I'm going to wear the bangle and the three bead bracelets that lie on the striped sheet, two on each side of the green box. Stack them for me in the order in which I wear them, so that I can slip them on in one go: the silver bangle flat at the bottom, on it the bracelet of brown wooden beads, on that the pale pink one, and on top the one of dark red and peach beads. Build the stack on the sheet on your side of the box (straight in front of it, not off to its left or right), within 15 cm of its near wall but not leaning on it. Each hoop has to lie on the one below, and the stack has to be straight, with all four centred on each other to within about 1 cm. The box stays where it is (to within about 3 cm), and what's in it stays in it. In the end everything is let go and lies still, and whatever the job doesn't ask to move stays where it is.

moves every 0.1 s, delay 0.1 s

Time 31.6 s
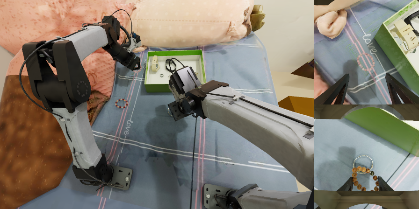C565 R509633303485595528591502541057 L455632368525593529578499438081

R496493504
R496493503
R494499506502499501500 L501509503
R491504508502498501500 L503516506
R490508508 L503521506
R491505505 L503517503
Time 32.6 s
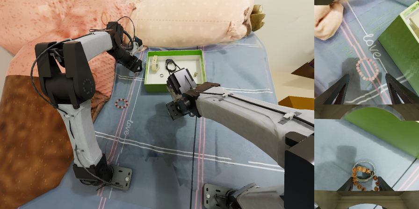C565 R507638305485595528591502542057 L456639370525593529578499437081

R492503503 L502507502
R493503502 L502506502
R493504502 L502507502
R493503502 L503506502
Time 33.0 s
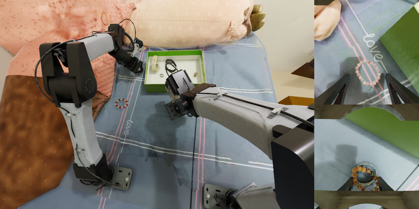C565 R506640306484595529590502543057 L456642372525592529578499437081

R495501501 L502505500
R496499500 L502502500
R496497501 L501502500
R496497501 L501502500
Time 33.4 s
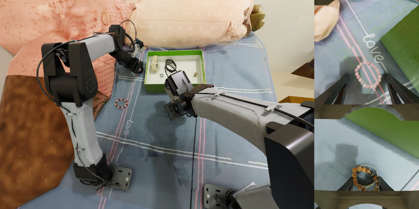C565 R505641306485595528590502543057 L456643372525592529578499437081

R496497501 L501502500
R496497501 L501502499
R496497501 L501502500
R496497501 L501502499
R497498501 L501502499
R499498501 L501502499
R499498501 L501501499
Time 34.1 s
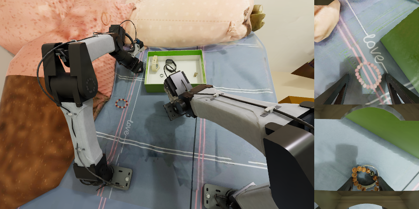C565 R504641306484594529590502543057 L456643372525592529578499437081

R500498501 L501501499
R500498501 L501501499
R500498501 L501502499
R500498501 L501501499
R500498501 L501502499
R500498501 L501502499
R500498501 L501501499
R500498501 L501502499
R500498501 L501502499
R500498501 L501501499
R500498501 L501501499
R500498501 L501501499
L501502499
L501501499
R499498501501500500526 L501501499500500500495
R499498501501500500526 L501502499500500500495
R499498501501499501514 L501502499500500500492
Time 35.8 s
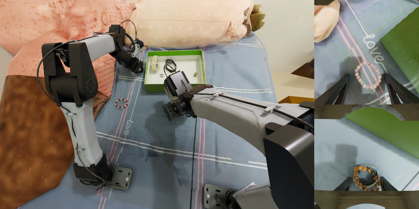C565 R504641306484594529590502543074 L456643372525592529578499437078

R499498500 L500502498499500500492
L500502497499500500492
L500502497499500500492
L500502498499500500492
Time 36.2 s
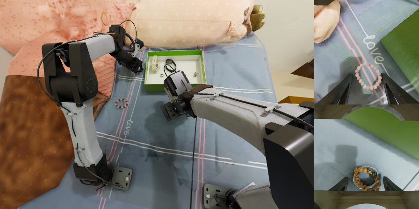C565 R504641307484594530590502543082 L457643372525592530577499437065

L500502497499500500492
L500501498499500500492
L500501498499500500492
L500501498499500500492
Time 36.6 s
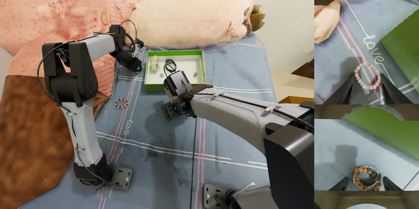C565 R504641307484594530590502543082 L457643372525592530577499437055

L500501498499500500492
R501502498 L500501498499500500495
R501503498 L500501498500500500495
R501478498 L499479488499500500506
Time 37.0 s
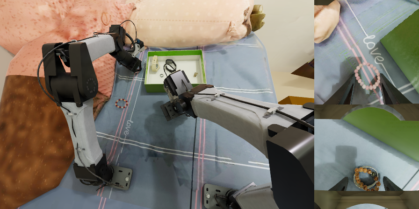C565 R504640307484594531590501544082 L457643372525592530577499437054

R501453497 L497456478
R504441502501502501500 L492451467500503499500
R504441510506504503500 L488450468505507499500
R511454503504505502500 L485458463504510499500
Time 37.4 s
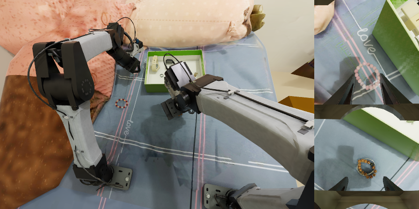C565 R505628305485595528590501544082 L456637365526594525576496435054

R512474501501505500500 L485473471502508499500
R520480499501506500500 L487481467501508500500
R528482496501507500500 L492483461501509500500
R537481492501508500500 L494480453501510499500
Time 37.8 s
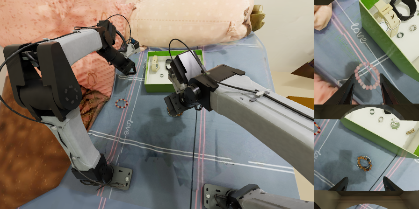C565 R510618304485594531592501540082 L454631355528593522570495429054

R529489491500505500500 L495478467503508499500
R531499486498504499500 L498479467503508499500
R535505483496504498500 L502484462501509499500
R541504480496505498500 L505485453500510499500
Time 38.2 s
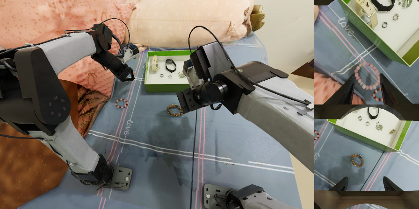C565 R520611303487592536594501533082 L454627344531593519563495423054

R529502485497503499500 L505485465501508499500
R529503484497502500500 L511486466502509499500
R532506482496503500500 L518488463501510499500
R539506480496504500500 L522490455500511499500
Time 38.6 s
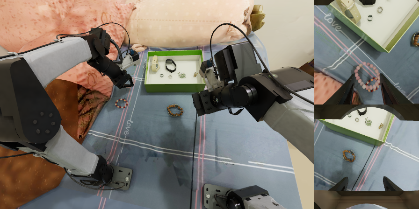C565 R532609299489592538596500527082 L456624334532594515557493418054

R527505485496502500500 L516489466501509499500
R527506484496501500500 L518491468501508499500
R530508482496502501500 L523494468500509499500
R537507480496503501500 L529495462499510499500
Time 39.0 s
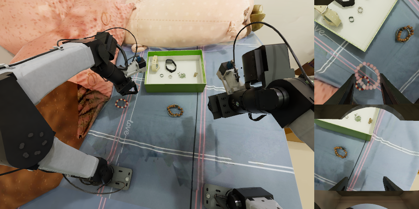C565 R545608295493592539598499520082 L464622322534594509546492412054

R525506484496501501500 L521494470500507499500
R516507487496499501500 L522495473499506498500
R511509488496499502500 L526497474499506499500
R514509488496500502500 L533499470498507499500
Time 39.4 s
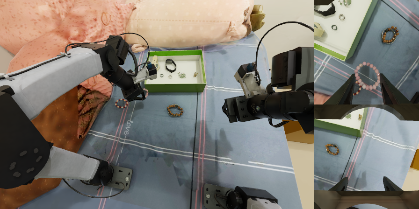C565 R553607292494591540598498517082 L472622316535593506537492408054

R509509490496500502500 L524498475498504499500
R503510492496499502500 L524500480499504499500
R498510493496499503500 L528502483499504499500
R498510493495499503500 L532504483499506499500
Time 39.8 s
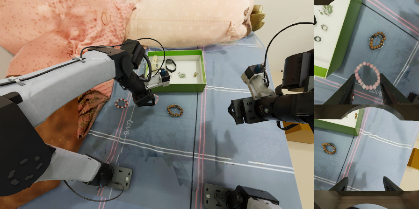C565 R557607291495591541599498517082 L483622310536593500528490405054

R498509494496500502500 L525506487498504499500
R498509494496500502500 L520508493498502500500
R498509494496500502500 L518507498499501499500
R498509494495500502500 L518505500500501499500
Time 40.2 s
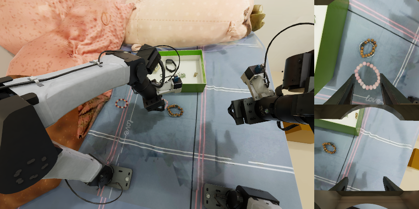C565 R557607291494591541599498517082 L491625305535594496521488403054

R498509494495500502500 L515502501500501499500
R498509494496500502500 L513500501
R498509495496500502500 L510499502
R498509495496500502500 L508500502501500498500
